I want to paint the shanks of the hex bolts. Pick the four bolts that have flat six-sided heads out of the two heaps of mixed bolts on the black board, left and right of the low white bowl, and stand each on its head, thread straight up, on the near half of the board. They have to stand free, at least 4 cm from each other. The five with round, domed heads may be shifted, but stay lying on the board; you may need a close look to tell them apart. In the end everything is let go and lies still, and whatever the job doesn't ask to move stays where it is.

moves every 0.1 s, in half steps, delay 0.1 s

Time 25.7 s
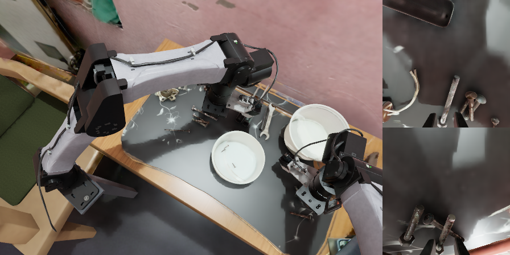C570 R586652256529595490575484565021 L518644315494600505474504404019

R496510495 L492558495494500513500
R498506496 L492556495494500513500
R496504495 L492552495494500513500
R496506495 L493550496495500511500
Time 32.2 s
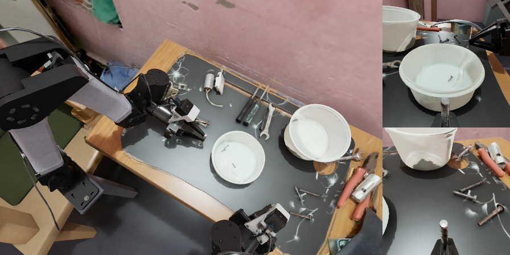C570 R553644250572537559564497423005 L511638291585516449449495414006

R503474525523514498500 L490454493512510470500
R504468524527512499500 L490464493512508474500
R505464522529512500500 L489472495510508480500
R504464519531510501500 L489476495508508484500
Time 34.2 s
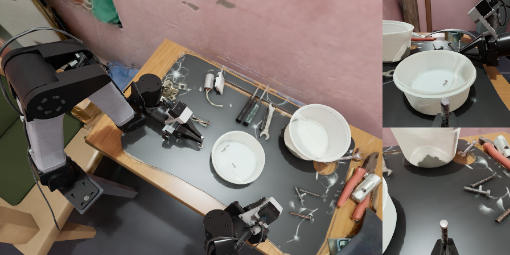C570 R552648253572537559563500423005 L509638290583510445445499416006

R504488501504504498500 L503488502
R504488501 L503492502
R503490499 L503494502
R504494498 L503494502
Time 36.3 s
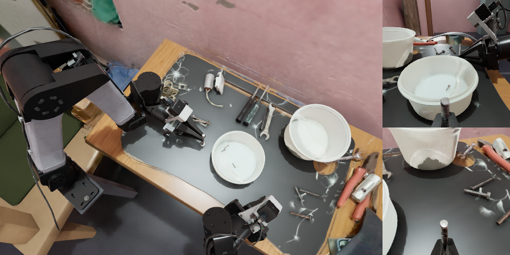C570 R552647253574536557562499421005 L510636291583508445445502416006

R501518496494500498500 L497530498495500508500
R501516496 L497530498495500508500
R501516496 L497530498495500508500
R502512497 L497524498495500508500
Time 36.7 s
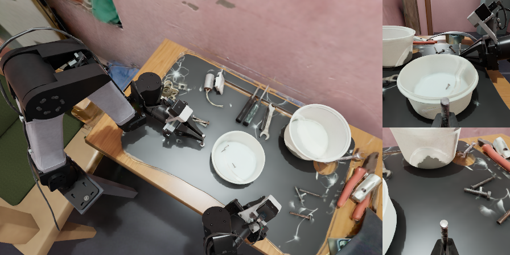C570 R552648253574536557562498421005 L510638291583509445445500416006

R501512496 L498514499
R501512496 L498510499
R499512497 L498510499
R501512496 L498510499
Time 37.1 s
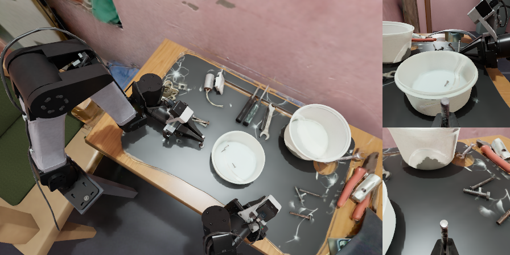C570 R552648253575535556561498421005 L510639290583509445445499417006

R499512497494496501500 L498508499
R498512496494496501500 L498508499
R498510496494496501500 L500508500
R499510494494496501500 L500506500
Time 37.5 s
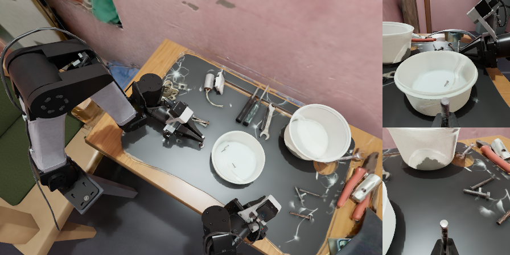C570 R552648253575535557561498421005 L510639290583509445445500417006

R499510494494496501500 L500506500
R499510494494496501500 L500506500
R499510494 L500506500
R499510494 L500506500
R499510494494498501500 L500506500
R499508497 L500506500
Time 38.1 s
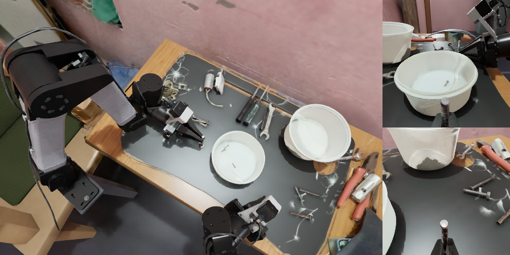C570 R552648253575535557561499421005 L510639290583509445445500417006

R499508497 L500506500
R499508497494498501531 L500506500499498502530
R497508498494498501531 L500506500499498502530
R501500498498500499518 L500500500501498498517
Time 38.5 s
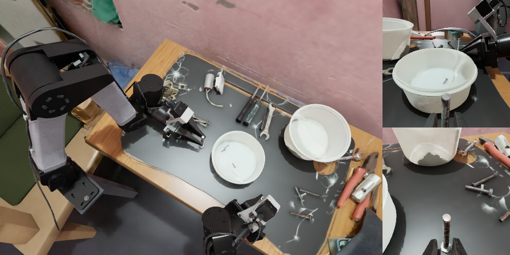C570 R551652252572540557564494423034 L509642290583511445445494417035

R505480508511504498500 L502484501504500493500
R505480508510504499500 L502482501505500492500
R502480508510504499500 L502482501505500492500
R493466500510504499500 L491466506505500492500
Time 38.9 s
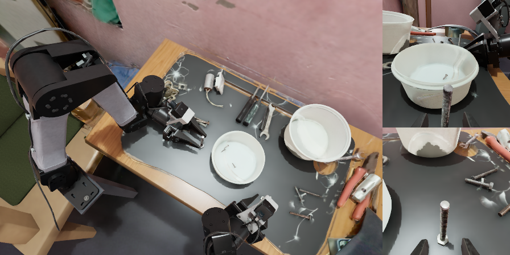C570 R551652252572540557564494423035 L509642290583511445445494416035

R483450494510504499500 L482454512504500493500
R478424486503498499500 L474442519508500503500
R476402482500492500500 L470440521512502510500
R487416484 L473460509508506513500
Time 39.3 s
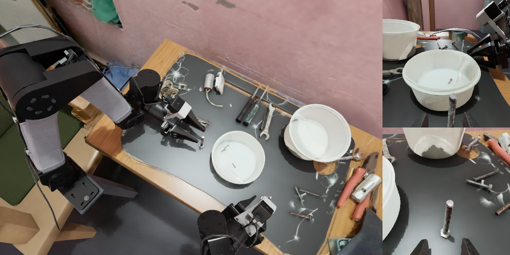C570 R548645250570541559567493426035 L507634294585513449449500414035

R497422491491490499500 L480490506509508523500
R503424499479482499500 L481512507510506533500
R505418508483480501500 L483510508511504531500
R506404513483476501500 L482506512515502531500
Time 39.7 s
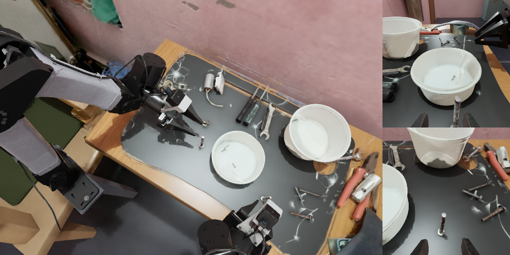C570 R547636248565545561572490431035 L507632296583523449447501415035

R506410509477472499500 L482514512516502534500
R505420508477474499500 L484514513515502531500
R512414510477472499500 L484510513518502531500
R521412511475468498500 L486512515519502534500
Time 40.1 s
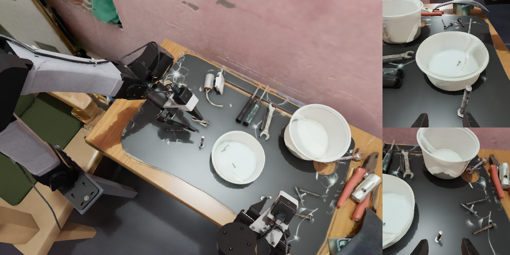C570 R549623250557553563580483443035 L506634300578542453447502415035

R521418511481472500500 L487506513518502528500
R534426517483468501487 L489506514519502529483
R548440522480464501487 L489510514519502534483
R548448522484468502493 L491508511516502530491
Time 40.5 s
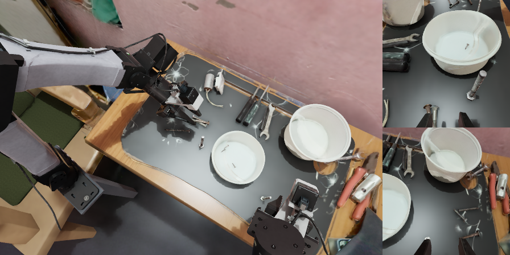C570 R555616251550561561585477453026 L506635304573555459448505415023

R547460531484464502500 L493510510515502531500
R550476537483460501500 L489518510516502534500
R548480536487464501500 L490518508514502533500
R546494535488462500500 L491518511516502534500
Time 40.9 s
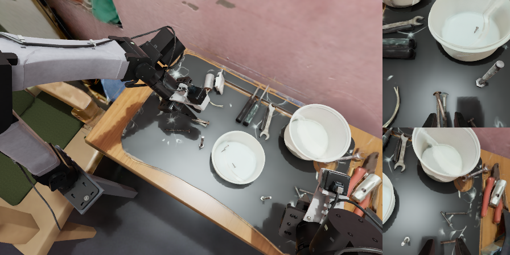C570 R568615253540572556591474468023 L506636308564570468448508415019

R540506538488458500500 L490518512516502537500
R536506536493464500500 L491516511514502533500
R526520534493464500500 L490516512514502533500
R514528530494462498500 L487518513516502534500
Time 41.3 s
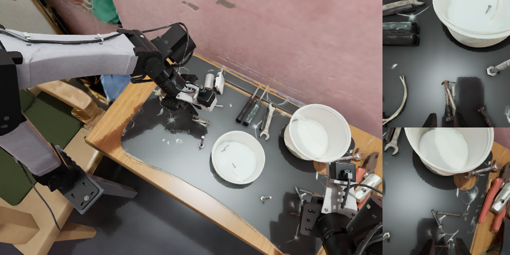C570 R574624254529581552596475486023 L507638312553581476447510415019

R511522531495466497500 L488516511514502533500
R514530530495468497500 L488516511516502534500
R515532531496468495500 L485516512518500535500
R520528532498470496500 L485514512514500533500
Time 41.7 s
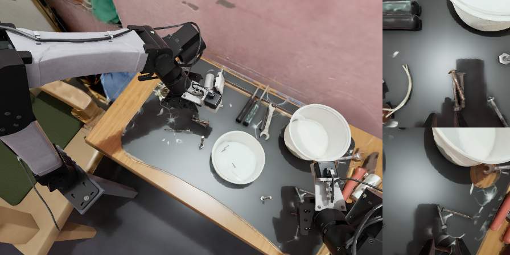C570 R574635254518587545597477504023 L507640315542590486447511416019

R519522534501472496500 L485516509514500533500
R519510536503476495500 L484518506511500534500
R520500539506480494500 L483518501509500530500
R523496539509484494500 L484516499506500528500
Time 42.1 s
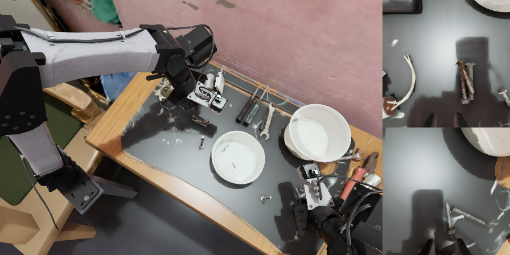C570 R574644253511592538596481518023 L507642317530595494445512418019

R522490536509488494500 L483512496504498524500
R520488535509492497500 L486512496500498519500
R518484535509494497500 L487514491496498517500
R517486533508496498500 L487516491495498516500
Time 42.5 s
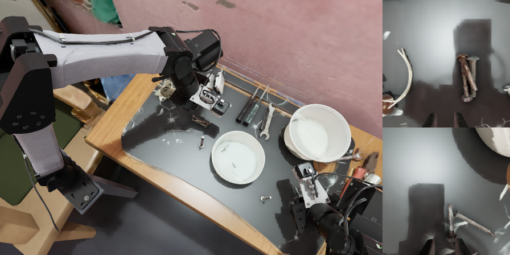C570 R575648254509593536595481523023 L506644318523597497444511418019

R515488529508496498500 L488516490495498516500
R514492526507496500500 L489516488496498514500
R512490525507498500500 L492512487494500513500
R514484526508498498500 L492508487495500511500
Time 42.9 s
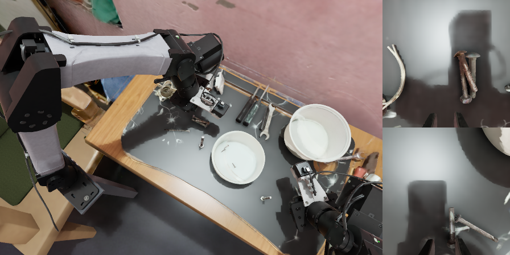C570 R575650254508594534595483525023 L505647318520598497444509418019

R516478527510500499500 L493506488493498510500
R516476527511500498500 L492502487495498508500
R514478526511500498500 L493500488495498508500
R514478523510500499500 L493500488495500508500
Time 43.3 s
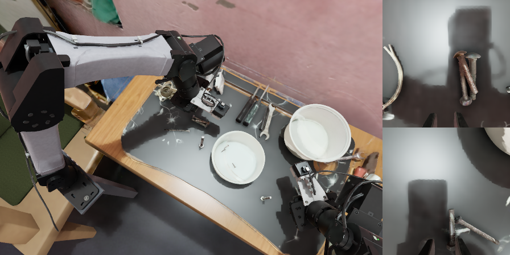C570 R575650255508593535595482526023 L505647318519598497444508418019

R512482522508500498500 L493500488495500508500
R509486515507500500500 L493502488496500507500
R502496508 L491502492497498505500
R502500504 L493502496
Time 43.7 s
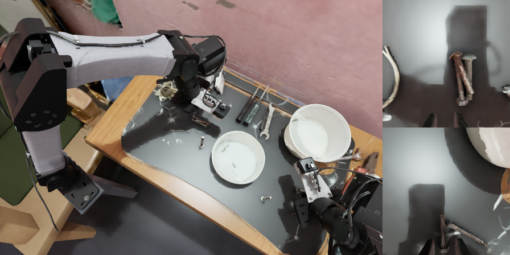C570 R576647257508592538595482525023 L505647317516599495444505418019

R502500504
R502498504
R502498504
hold
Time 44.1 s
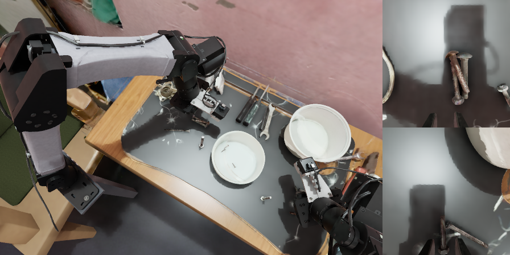C570 R576648257508592538595482525023 L504647317515599495444504417019

hold
hold
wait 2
R503502495498498499500 L498504496500494500500
R505506492498496499500 L494506494497488501500
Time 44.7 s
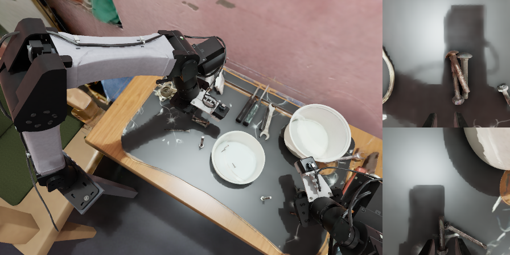C570 R576647257508592538595481525023 L504647317515599495444504417019

R507506490 L493508493497486501500
R506510487497494501500 L489510488497484501500
R505514484494492501500 L487512487499480502500
R502514487496494502500 L494506491501484498500
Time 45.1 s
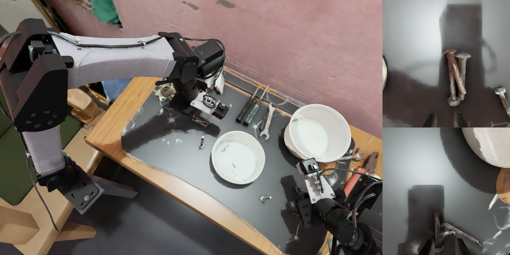C570 R578648257508592538594481527023 L502649316513599494450501413019

R498510489496496502500 L501496498503490495500
R494506491 L506490502504494493500
R493506493 L505488503504498493500
R494506491 L505488503504500493500
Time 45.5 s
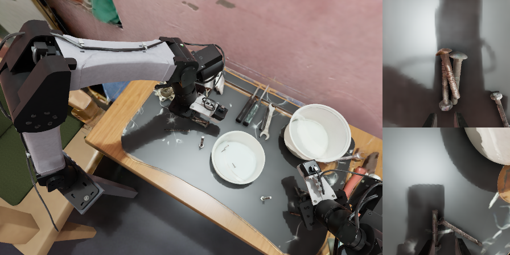C570 R579648256507592538594481528023 L501651315512599494455500411019

R494506491 L505488503504500493500
R494506491 L503486502504500493500
R494506491 L506484502503500495500
R494506491 L506486502
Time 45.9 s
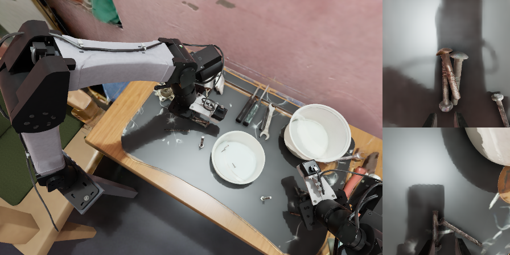C570 R579648256507592538594481529023 L501651315513599495455501411019

R495506492 L504492501
R495506492 L503496502
R495506492 L502496501
R495504492 L502498501
R495504492
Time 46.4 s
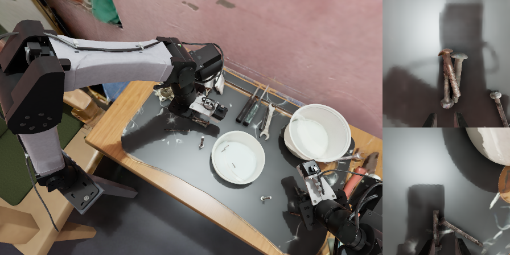C570 R579649256507592538594481529023 L502650315514599495455502411019

R496504495
R498502496
hold
hold
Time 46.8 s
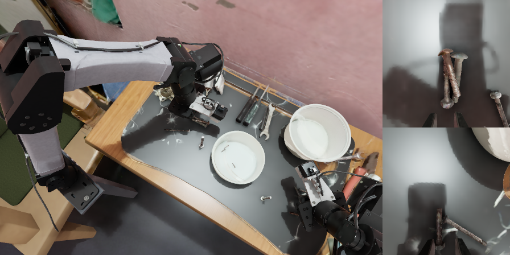C570 R578649255506593537594482529023 L502650315514599495455502411019

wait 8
R500500500 L502500504
R500502500 L506502506
R498508499497500501500 L504508505
R500512500 L501514503498500503500
R500510500 L497516501
R500514500496500502500 L496522499497500505500
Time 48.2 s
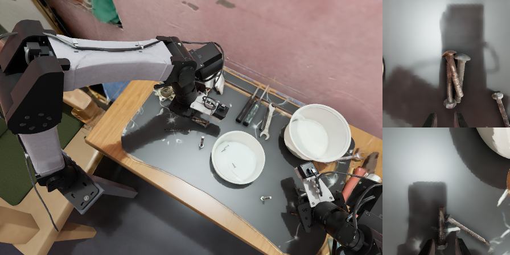C570 R578650254506593536594483529023 L503649315515599496455503411019

R500520500495500504500 L494530498496500507500
R500518500 L494530498496500507500
R500520500495500504500 L494530498496500507500
R500518500 L494530498496500507500
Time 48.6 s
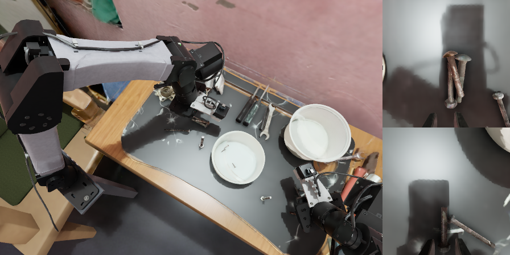C570 R577652254505594535594484529023 L503649315515599496455503411019

R500516500 L492530497495500508500
R502512501 L492528497496500507500
R502510501 L494520498497500505500
R501510503 L497508501
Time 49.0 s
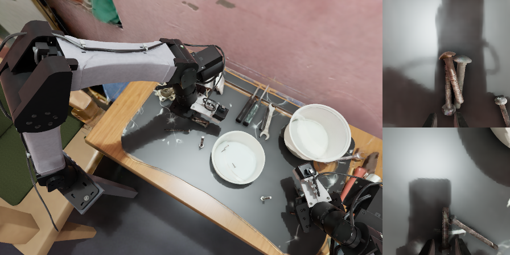C570 R577652254504594534594485529023 L502652315512599494455500411019

R501510503
R501510503
R501508503
R501504503
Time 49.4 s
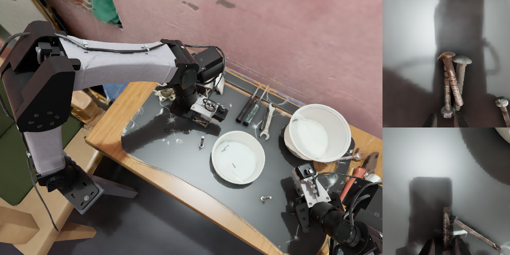C570 R577653253504594534594486529023 L502652315512599494455500411019

R501504503
R502504504
R502504504
R501504503 L499502497
R501504503 L499506497
R502504504 L502506497
R501504503 L505506496499502502500
R501504503 L503506495
R502504504 L503506495
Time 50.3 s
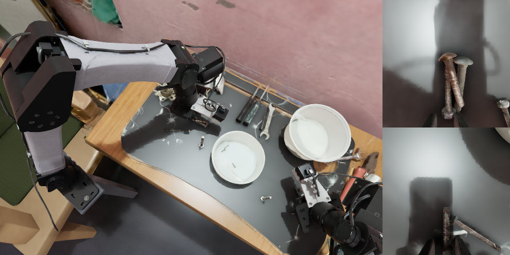C570 R577653253504594534595486529023 L503652315512599494455500411019

R502504504498500499494 L501506496499502502494
R501504503498500499494 L501506496499500502494
R502504504498500499489 L501506496499500502491
R503502502498500499490 L501506498499500502492
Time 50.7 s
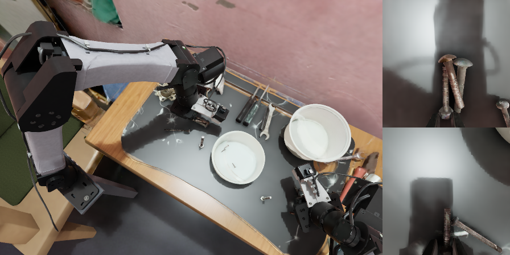C570 R577653254503594534595487530013 L503653315512599494455500411012

R504502501497500498493 L501504498499500502493
R504502501497500498493 L501504498499500502495
R504502501498500496495 L499504497500500500495
R504502501498500496504 L499504497500500500504
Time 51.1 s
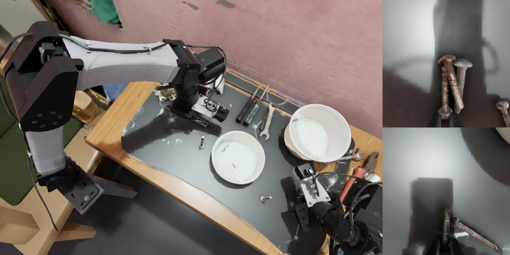C570 R577653254503594534595487530012 L503653315511599494455500411011

R504502501 L499504497
R504502501 L498504496
R504502501 L498504496
R504502501 L498504496
R504502501 L498504496
R504502501 L498504496
R504502501 L498504496
R504502501 L498504496
R504502501 L499488502502500497500
R504502501 L500472507504498493500
R504502501 L496472514504496493500
R504502501 L491472521504494493500
R504502501 L490472527504492493500
R504502501 L486472532504490493500
R504502501 L486478529503492495514
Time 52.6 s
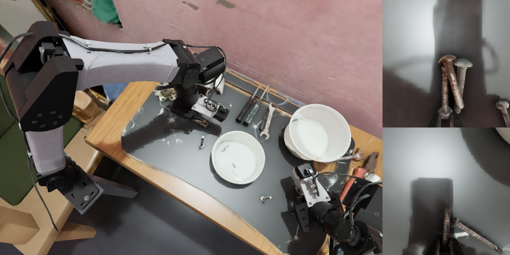C570 R577653254503594534595487530012 L503653315512599494455500411011

R504502501 L487482523502492497505
R504502501 L493490510501496498500
R504502501 L495494504
R504502501 L494500501500500500500
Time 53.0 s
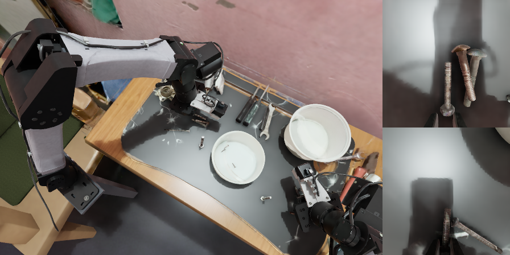C570 R577653254503594534595487530012 L502652317513599494457500410017

R504502501 L494500501
R504502501 L494506498499500502500
R504502501 L492510497498500503500
R504502501 L492512497
R504502501 L491512499
R504502501 L491510499
R504502501 L491506499498500503494
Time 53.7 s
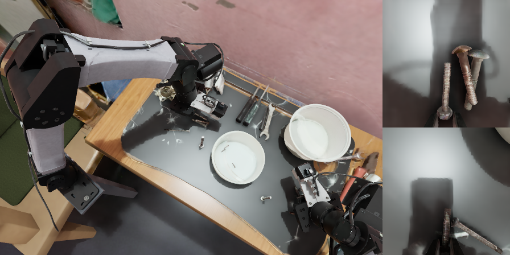C570 R577653254503594534595487530012 L502653317512599494457499410017

R504502501 L491506499498500503494
R504502501 L491506499499500504492
R504502501 L493506500501500503493
R504502501 L493506500501500503493
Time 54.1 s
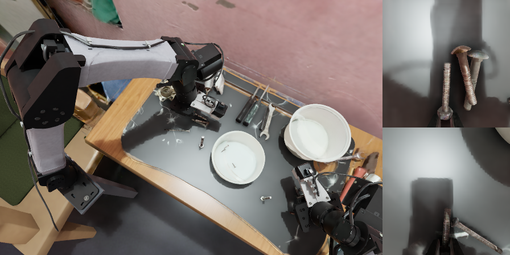C570 R577653254503594534595487530012 L502654317512599493457499410012

R506502499 L493506500501500503495
R504502501 L493506500501500503504
R504502501 L493506500
R504502501 L493506500
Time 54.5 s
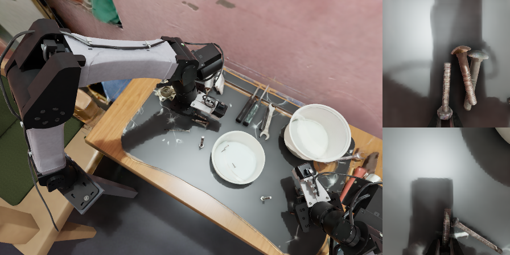C570 R577653254503594534595487530012 L502654317512599493457499410011

R504502501 L493506500
R504502501 L494506498
R504502501 L494506498
R506502499 L494506498
R504502501 L494506498
R504502501 L494506498
R504502501 L497486501502500497514
R504502501 L501466503505500492509
R504502501 L512454500505506489500
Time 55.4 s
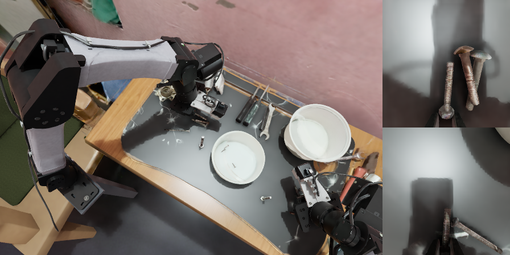C570 R577653254503594534595487530012 L502653318513599495457501410022

R504502501 L522442493504512486500
R506502499 L527448489503510488500
R504502501 L533454486502508489500
R504502501 L527466489500506493500
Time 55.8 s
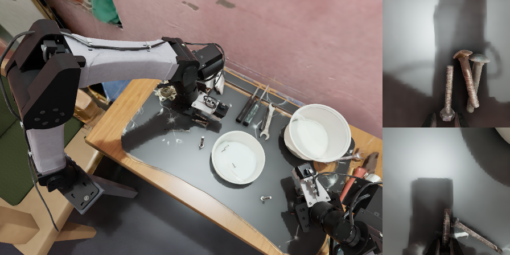C570 R577653254503594534595487530012 L504653317514599495454502411020

R504502501 L515478491498504496500
R504502501 L503490492496502499500
R504502501 L498496492494500501500
R504502501 L496496495494500501500
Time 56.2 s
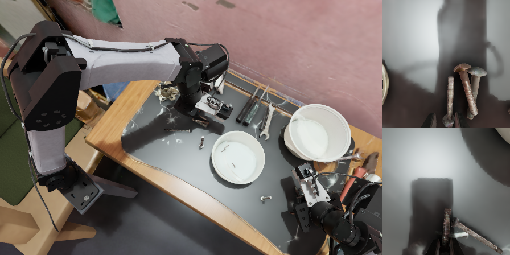C570 R577653254503594534595487530012 L506652317514599495453503412020

R504502501 L493500496493500503500
R504502501 L492496497
R504502501 L493496496
R504502501 L494496494
R506502499 L494496494
R506502499 L494496494
R504502501 L494496494
R504502501 L494496494
R504502501 L494496494
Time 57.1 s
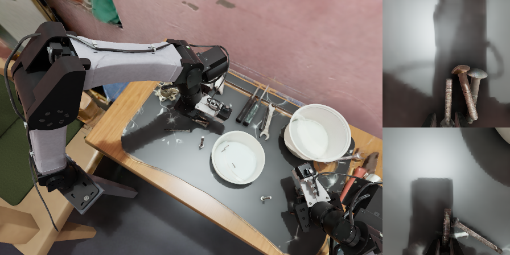C570 R577653254503594534595487530012 L505654316513599495453502412020

R504502501 L494496494
R504502501 L496496495
R504502501 L496496495
R504502501 L498496499
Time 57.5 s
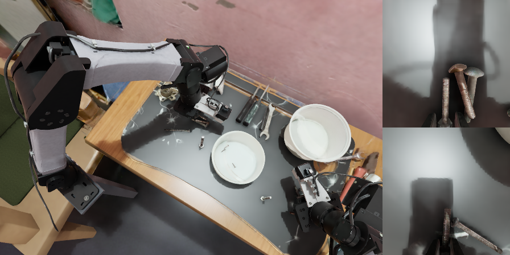C570 R577653254503594534595487530012 L505654316513599493453500412020

R504502501
R504502501 L502496501
R504502501 L502496501
R504502501 L502496501
R504502501 L502496501
R504502501 L502496501
R504502501 L502496501
R504502501 L502496501
R506502499 L502496501
R504502501 L502496501
R504502501 L502496501
R504502501
R504502501 L502496501
R504502501
R504502501
R504502501 L502496501500500500494
R506502499 L502498501500500500494
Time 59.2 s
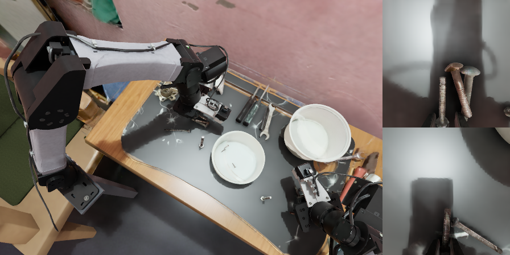C570 R577653254503594534595487530012 L504654315512599492453499412018

R504502501 L503498502500500500490
R506502499 L505498503501500498491
R504502501 L503500502501500498493
R504502501 L503502502501500498495
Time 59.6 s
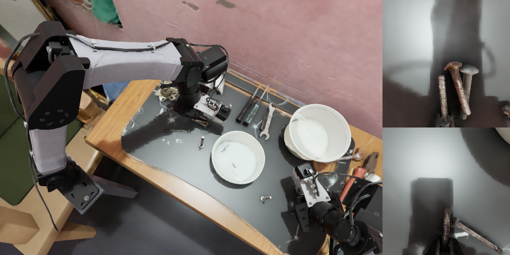C570 R577653254503594534595487530012 L504653315512599492453498412013

R504502501 L503502502501500498495
R504478501 L503486502501500498504
R504454501 L503470502
R504430498497510498500 L492454502500496500500
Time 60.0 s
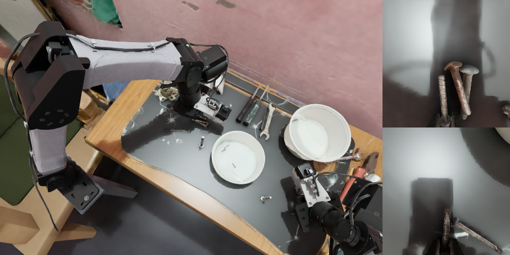C570 R577653253502594533595487530012 L505652316512599492453499412013

R506408499501520496500 L477444499500490500500
R500412486502534494500 L444452497500482500500
R496416473503548492500 L421458496501474498500
R495434478503540492500 L432476494500478500500
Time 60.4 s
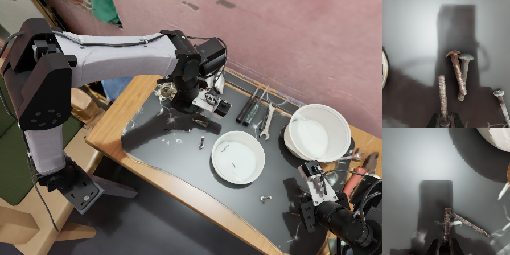C570 R577645253505595532597488520012 L499646316513599493458499409013

R492456468502544494500 L432490494500476500500
R487476454498550496500 L431496496501474498500
R488480459498542496500 L441498495501478498500
R491472463503546492500 L450492503505478496500
